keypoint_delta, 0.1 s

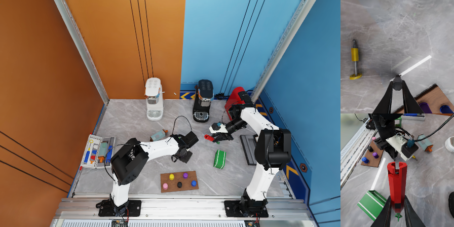R 241 740 438, -69 70 -18, -25 0 97, 24. L 71 842 379, 15 97 21, 81 0 -58, 19. Camera 877, 0 76 64, 100 0 0

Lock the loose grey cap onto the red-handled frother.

R500500500494500522506500477 L500453503489499508520500486
